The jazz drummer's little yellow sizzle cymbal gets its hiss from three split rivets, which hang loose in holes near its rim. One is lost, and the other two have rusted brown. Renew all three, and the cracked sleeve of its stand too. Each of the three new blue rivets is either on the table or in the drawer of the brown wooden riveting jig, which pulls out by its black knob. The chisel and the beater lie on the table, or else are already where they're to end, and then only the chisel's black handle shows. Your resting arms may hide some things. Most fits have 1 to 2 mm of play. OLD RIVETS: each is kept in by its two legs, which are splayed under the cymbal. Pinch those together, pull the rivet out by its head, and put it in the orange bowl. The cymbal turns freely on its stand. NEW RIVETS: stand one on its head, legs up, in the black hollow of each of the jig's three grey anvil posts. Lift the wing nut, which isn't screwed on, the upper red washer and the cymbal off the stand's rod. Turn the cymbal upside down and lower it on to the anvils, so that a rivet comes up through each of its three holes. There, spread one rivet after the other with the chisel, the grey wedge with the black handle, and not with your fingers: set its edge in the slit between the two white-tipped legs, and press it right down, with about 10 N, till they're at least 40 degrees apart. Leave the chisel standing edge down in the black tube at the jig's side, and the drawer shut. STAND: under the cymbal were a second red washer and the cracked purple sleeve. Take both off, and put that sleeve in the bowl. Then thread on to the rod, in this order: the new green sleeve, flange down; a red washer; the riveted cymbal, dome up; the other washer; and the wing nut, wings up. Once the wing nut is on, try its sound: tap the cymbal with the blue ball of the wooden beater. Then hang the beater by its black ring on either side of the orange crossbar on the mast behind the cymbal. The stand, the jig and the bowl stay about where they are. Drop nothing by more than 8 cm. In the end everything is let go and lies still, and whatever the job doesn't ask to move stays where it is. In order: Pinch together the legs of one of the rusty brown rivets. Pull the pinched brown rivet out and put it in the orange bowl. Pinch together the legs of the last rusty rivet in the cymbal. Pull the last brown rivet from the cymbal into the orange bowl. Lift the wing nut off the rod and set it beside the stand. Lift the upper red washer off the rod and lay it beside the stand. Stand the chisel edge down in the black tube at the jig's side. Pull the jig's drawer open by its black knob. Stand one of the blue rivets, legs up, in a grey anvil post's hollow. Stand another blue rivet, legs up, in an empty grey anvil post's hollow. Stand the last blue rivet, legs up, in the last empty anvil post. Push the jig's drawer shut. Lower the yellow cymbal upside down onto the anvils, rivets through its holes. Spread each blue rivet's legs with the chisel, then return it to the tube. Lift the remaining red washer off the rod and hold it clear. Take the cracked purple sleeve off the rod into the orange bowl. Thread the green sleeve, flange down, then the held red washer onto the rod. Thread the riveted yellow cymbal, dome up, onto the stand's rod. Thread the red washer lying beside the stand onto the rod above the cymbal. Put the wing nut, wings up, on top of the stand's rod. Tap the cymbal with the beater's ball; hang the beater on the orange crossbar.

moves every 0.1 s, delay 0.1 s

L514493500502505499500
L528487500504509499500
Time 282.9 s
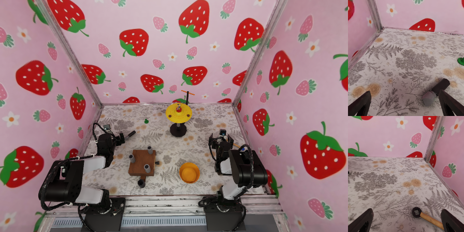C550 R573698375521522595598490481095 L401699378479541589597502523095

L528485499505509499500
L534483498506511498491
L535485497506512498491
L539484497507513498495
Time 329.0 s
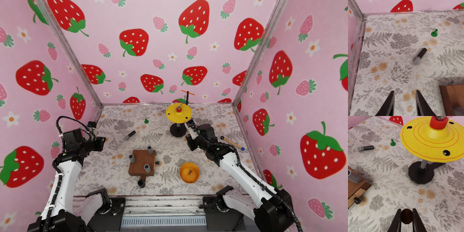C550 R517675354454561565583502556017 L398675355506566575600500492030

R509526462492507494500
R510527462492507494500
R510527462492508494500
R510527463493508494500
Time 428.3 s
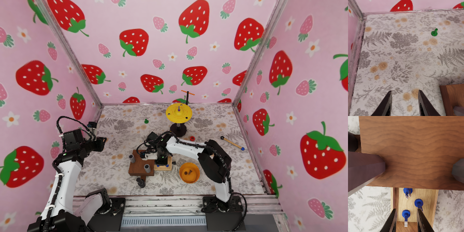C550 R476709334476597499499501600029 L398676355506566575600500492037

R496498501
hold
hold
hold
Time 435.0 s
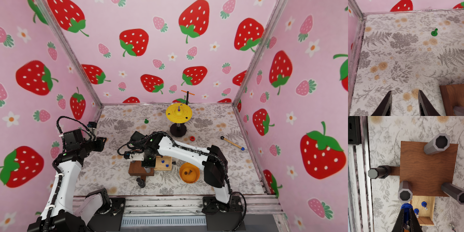C550 R462686323471596501498498600009 L398676355506566575600500492037

R499520501498501495500
R499519501498501496500
R499517501498501496500
R499515501499501497500
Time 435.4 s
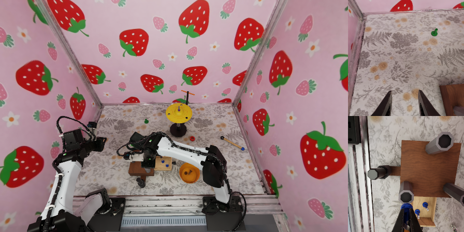C550 R462689323474596500499499600009 L398676355506566575600500492037

R499510501
R499504501
hold
hold
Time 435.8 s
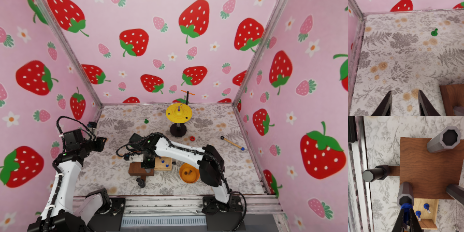C550 R461691323475597500499500600009 L398676355506566575600500492037

R501502499
R501502499
R502502499
hold
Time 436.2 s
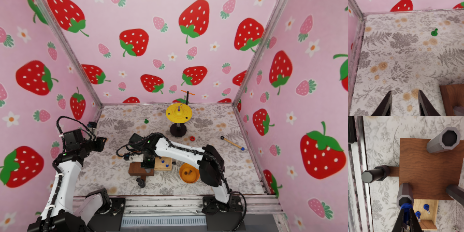C550 R461691323475597500499499600009 L398676355506566575600500492037

hold
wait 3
R498501500499500499500
R497504500
R496505500
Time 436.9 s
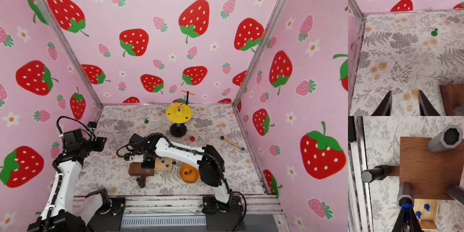C550 R461692323476597500499500600009 L398676355506566575600500492037

R497506499499500498500
R498507499
R499506499
R499504500
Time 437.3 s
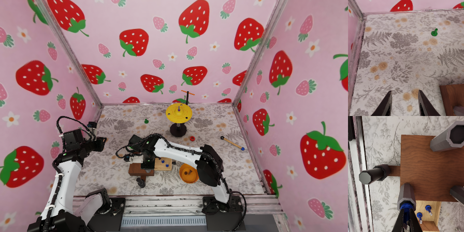C550 R461694323477597499499500600009 L398676355506566575600500492037

R499504500
R499503500
R499502500
R500503500
R500502500
R500502500
R500502500
hold
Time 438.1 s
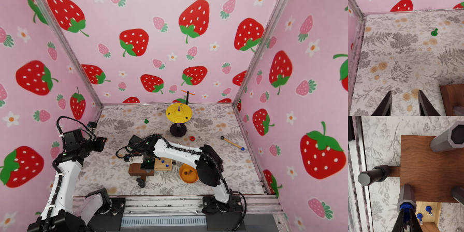C550 R461695323477597499500501600009 L398676355506566575600500492037

hold
hold
hold
R500500500499500499516
R500500500499500499516
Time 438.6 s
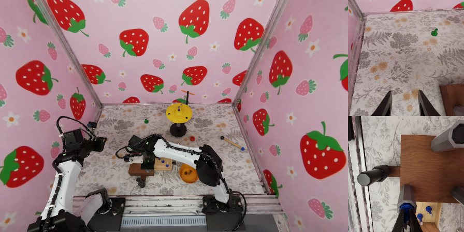C550 R461695323477597499500501600012 L398676355506566575600500492037

R500499500499500500510
R499496501
R499496501
R499496500
R499496501
R499496501
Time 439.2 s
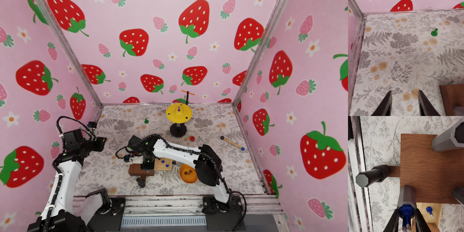C550 R461696323478597499500501600024 L398676355506566575600500492037

R499497500
hold
hold
hold
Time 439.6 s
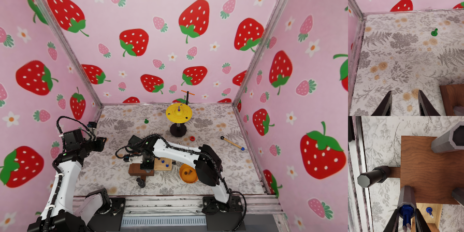C550 R460695323477597499499501600024 L398676355506566575600500492037

hold
R504486502
R507473503
R516473511501504504500
R526480518502508508500
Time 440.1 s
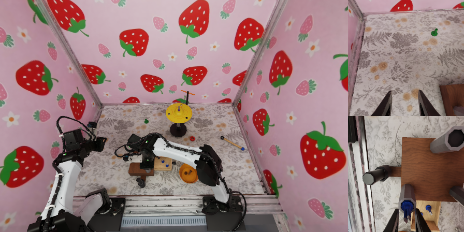C550 R460690323476597499500501600024 L398676355506566575600500492037

R535498523502511511500
R532508526503511514500
R519511524505509516500
R510516524506508516500
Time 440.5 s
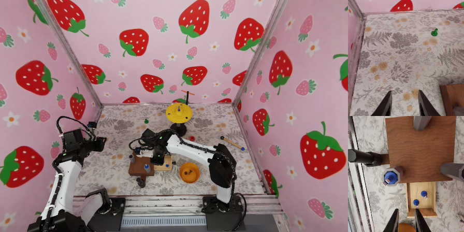C550 R475693330471596501513503599024 L398676355506566575600500492037

R505517523506507516500
R504516522506506515500
R502510519506505514500
R499506516506504513500
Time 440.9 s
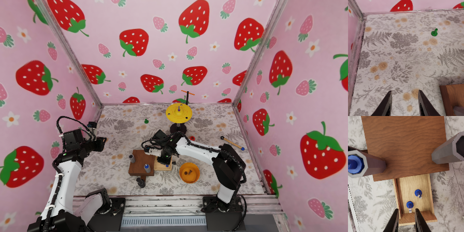C550 R479702334464593505519503598024 L398676355506566575600500492037

R497502513506503511500
R498501511505503510500
R499501510504502508500
R501501508504502507500
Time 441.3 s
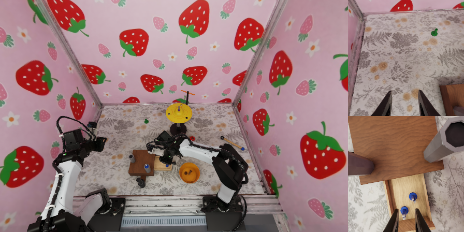C550 R480706337458590508522502597024 L398676355506566575600500492037

R501500508504502507500
R501501506504502506500
R501501506503502506500
R501499506503502506500
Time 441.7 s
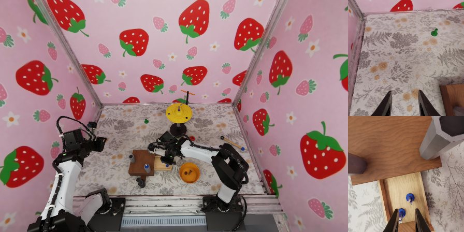C550 R481708338456589509524502597024 L398676355506566575600500492037

R500497505503501505500
R500496503503501504500
R499495502503501504500
R500495502503501504500
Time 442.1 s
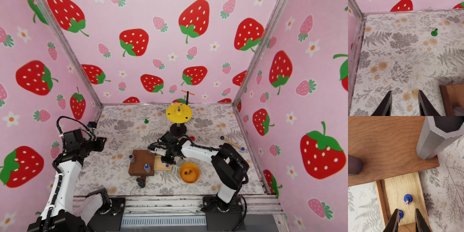C550 R481709339454588510524502597024 L398676355506566575600500492037

R500495501502501503500
R500495501502501503500
R500495502502501503500
R500497501
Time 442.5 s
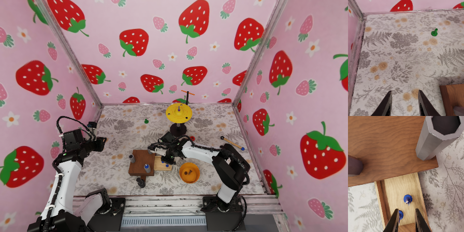C550 R481708339453588511525501597024 L398676355506566575600500492037

hold
hold
hold
hold
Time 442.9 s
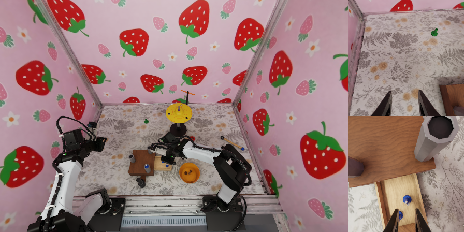C550 R481707339452587513525500597024 L398676355506566575600500492037

hold
R499510502501500500500
R497517504501500501500
R496518505502500502500
R496520504501500501500
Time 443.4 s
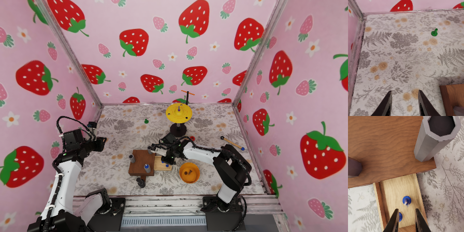C550 R481709340450586514526499597024 L398676355506566575600500492037

R497521503
R498521502499499499500
R499519501
R499517500498499498500
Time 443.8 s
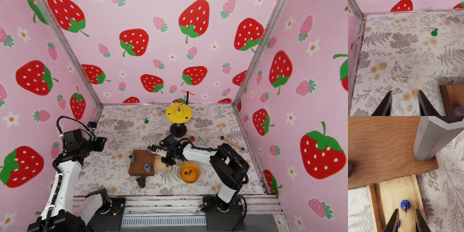C550 R480713341449585514526499597024 L398676355506566575600500492037

R499517498498499497500
R500518497498499497500
R500520497498499496500
R500518496498499497500
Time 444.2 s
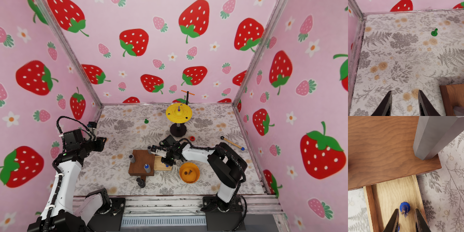C550 R480715341450585514526499597024 L398676355506566575600500492037

R500515497498499497500
R500512498499499497500
R500511498
R500511498
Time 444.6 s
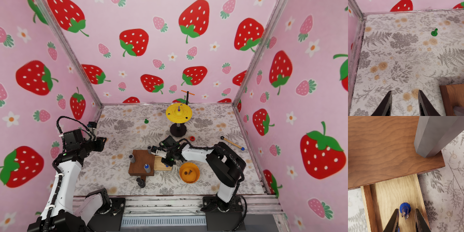C550 R480716340450586514526500597024 L398676355506566575600500492037

R501511498499499497495
R501509498499500498495
R500505499500500499495
R500502499500500499495
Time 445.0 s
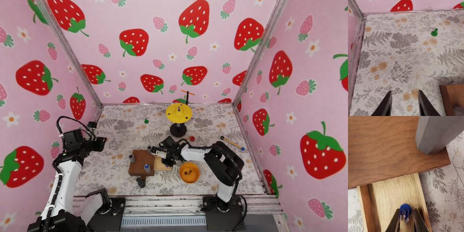C550 R480718340451586513526500597019 L398676355506566575600500492037

R501502499500500499495
R501502499500500499495
R501502499500500499495
R501501499500500499495
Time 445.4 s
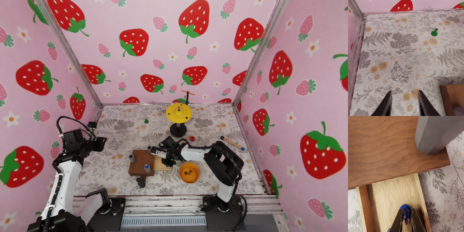C550 R480719340451586513526500597011 L398676355506566575600500492037

R501501499499500499495
R501501499499500499495
R501501499499500499495
R501501499499500499495
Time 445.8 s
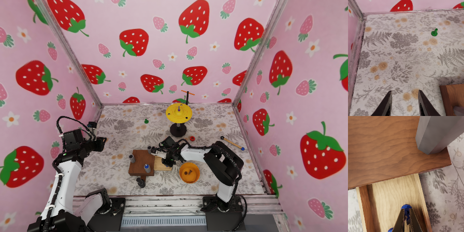C550 R480719340451586513526500597008 L398676355506566575600500492037

R501501499499500499495
R501501499499500499508
hold
hold
hold
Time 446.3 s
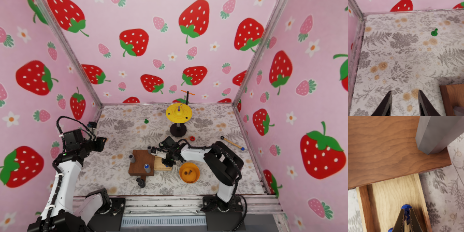C550 R480719340451586513526500597009 L398676355506566575600500492037

hold
hold
R501486499
R501472499
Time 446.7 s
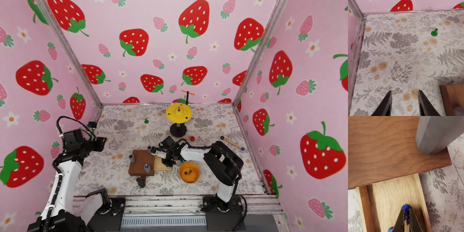C550 R481719340452587512526500597009 L398676355506566575600500492037

R498456501
R494441503503499503500
R482427511505499505500
R475422514505500506500
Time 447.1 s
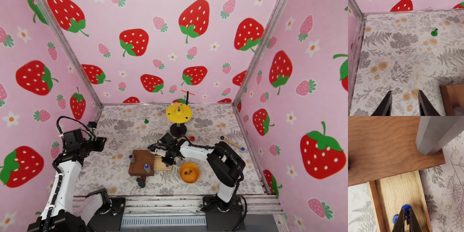C550 R480708340455589510525502597009 L398676355506566575600500492037

R463431521503500504500
R457444524
R466473519
R482495510
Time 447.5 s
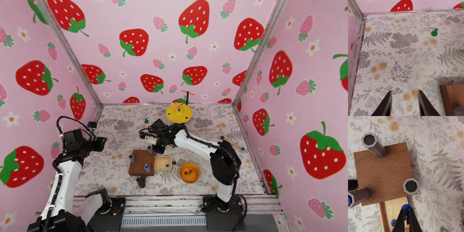C550 R467689348450586513524499597009 L398676355506566575600500492037

R495504502
R494499504
R488492508503501504500
R485489510504501505500
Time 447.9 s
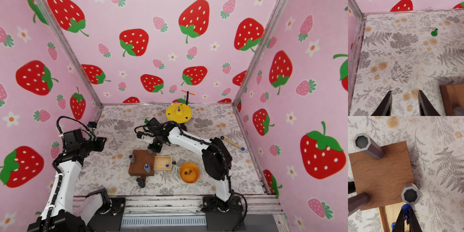C550 R465693349456589509525502597009 L398676355506566575600500492037

R484490510504500505500
R485490510504500505500
R489490508503500505500
R491490506503501505500
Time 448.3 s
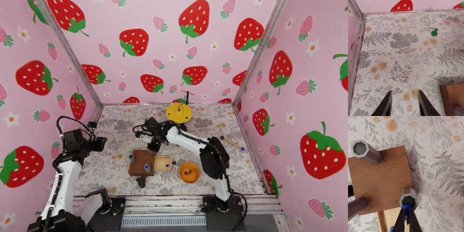C550 R463693350456589510525502597009 L398676355506566575600500492037

R492490506503501505500
R492490506503500505500
R492490506503500505500
R492490506503500505500
R493490505503500504500
R494491504502500504500
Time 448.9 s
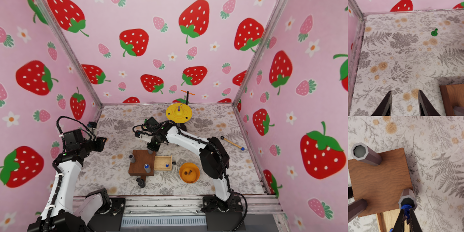C550 R462692351454588511525501597009 L398676355506566575600500492037

R496494502
R498496500
R500497499
R501498499
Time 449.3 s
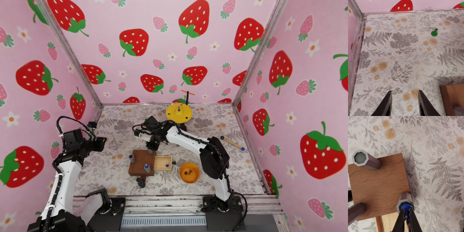C550 R461691352452587513525500597009 L398676355506566575600500492037

R501498499
R501498499
R501498499
hold
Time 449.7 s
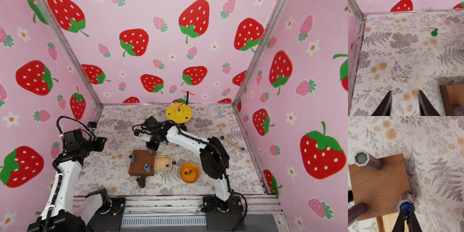C550 R461691352452587512525500597009 L398676355506566575600500492037

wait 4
R502501499499500499500
R503503498497500498500
R502504500497501498500
R501505502497501498500
R501508502497501498500
R502513501497500497500
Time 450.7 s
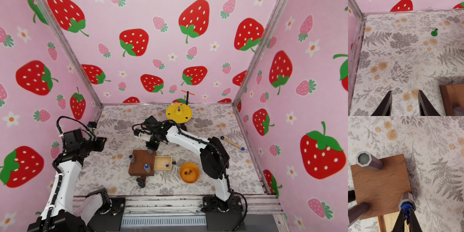C550 R460690351451587511525501597009 L398676355506566575600500492037

R502516499497500496500
R502516499497500496500
R503517500497500496500
R503516500497500496500
R503516500497500496500
R503517500497500496500
R502516500497500496500
R502515500497500497500
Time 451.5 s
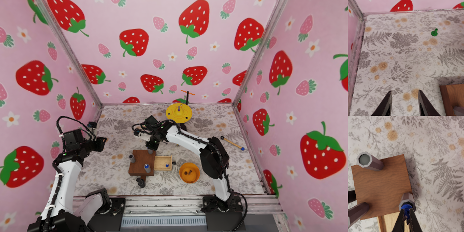C550 R460691351452587511525502597009 L398676355506566575600500492037

R502510500
R501503500
R501501500
hold
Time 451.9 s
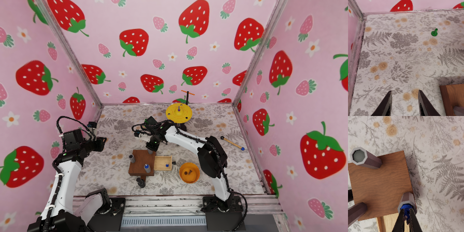C550 R461693351454588509525503597009 L398676355506566575600500492037

hold
R501501500500500499516
R501501500500500499516
R500501500500500499510
hold
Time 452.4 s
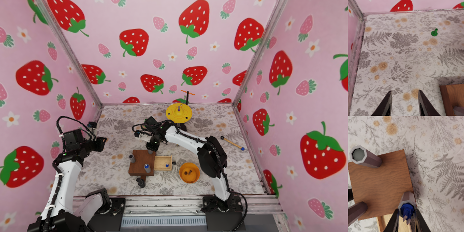C550 R461694351454589508525504597023 L398676355506566575600500492037

R499498501
R499497501
R499497501
R499497501
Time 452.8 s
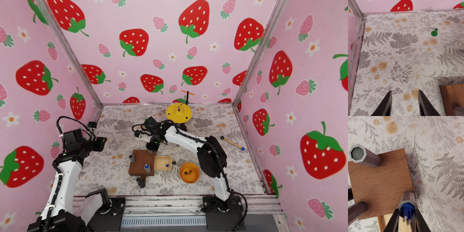C550 R461694351455589508525504597023 L398676355506566575600500492037

R499498501
R499498501
hold
hold
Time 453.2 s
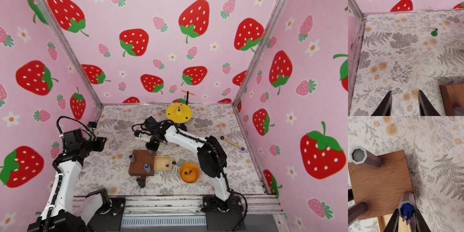C550 R461694351454588508525504597023 L398676355506566575600500492037

hold
R509491500501502500500 L515501496497500500500
R518482500502504501500 L530503493495499500500
R520478499502504501500 L532503491494499500500
R533477500503508502500 L529505488493495500500
R542479500504512503500 L524508487491491500500
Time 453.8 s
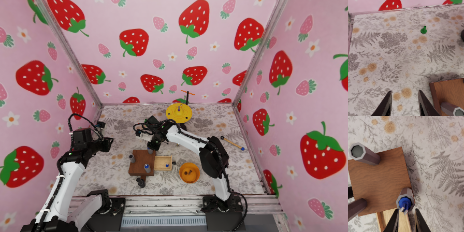C550 R464691351455589510527503596023 L409676354510568572599500486037

R550486500504515504500 L530509486490491500500
R535488503504513504500 L518505489492491500500
R531487506505514506500 L515505491493489501500
R532487507506514506500 L517506491492489501500
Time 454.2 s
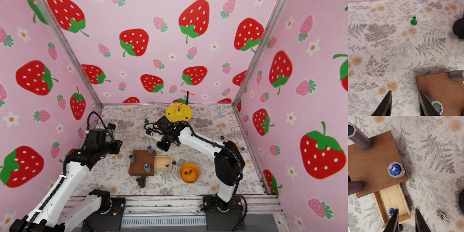C550 R478688351456588517538501592023 L421679350510574566599499486037

R543490505506516506500 L529509490491491501500
R534487506506514505500 L519506492493491501500
R532486506506514506500 L516507492494489501494
R533488506506514506500 L518507492494489502494
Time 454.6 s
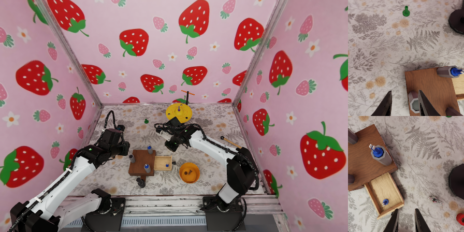C550 R490687352457586526550499586023 L432682347509580560599498487036

R542492504506516505500 L527509491493491502500
R535491504505514505500 L519507493494492502500
R533489505506513505500 L516508493494491502500
R535490505506514505500 L519508492494491502500
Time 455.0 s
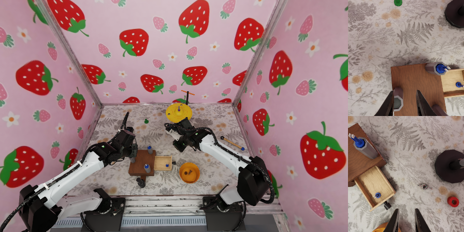C550 R501685352459584535561497579023 L442685345507584554599498489032

R544492504506516505500 L527511491493492502500
R534492503505513505500 L519509492495493502500
R533491503506513505500 L517510493495492502500
R535493503506513505500 L520510492495492503500
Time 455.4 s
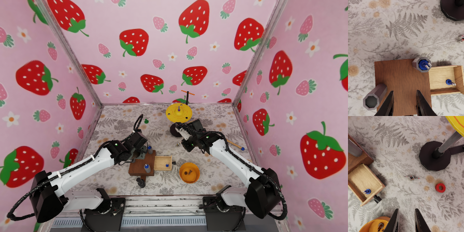C550 R514682354462581545572496569023 L453689342506588548600497492032

R543495502505515505500 L527513492493493503500
R533494502505512504500 L520511493495494503500
R532493502505512504500 L517513493494493503494
R534496501505512504500 L520513492494494503494
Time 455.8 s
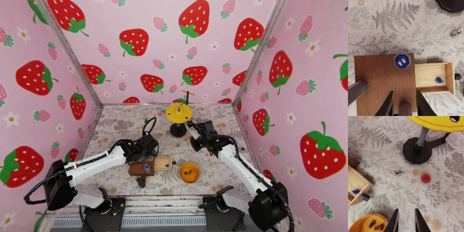C550 R526680355467578553581495559023 L462693340505590543600497494030

R543496500505515505500 L527516491493495503500
R532495500505511504500 L520515491494496503500
R530494500505510504500 L519515490493495503500
R532497500504510504500 L521516490493495503500
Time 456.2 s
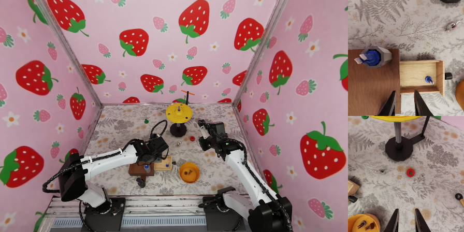C550 R539678356474575561589495545023 L473698337503593537600498496026

R540498499505512505500 L528519490492495503500
R530497498505509503500 L519517489493496504500
R527496498505507503500 L515517489493496504500
R528495500505507503500 L513515491493496504500
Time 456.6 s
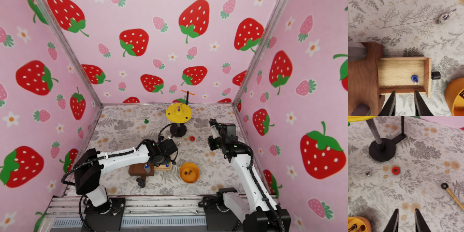C550 R551677356481573566595497531023 L482703336503594533600497498026

R534497500505509503500 L515516492493497504500
R529497499505508503500 L512516491494497504500
R520497499505505503500 L503512491495498504500
R515497500505503502500 L496506494497498504500
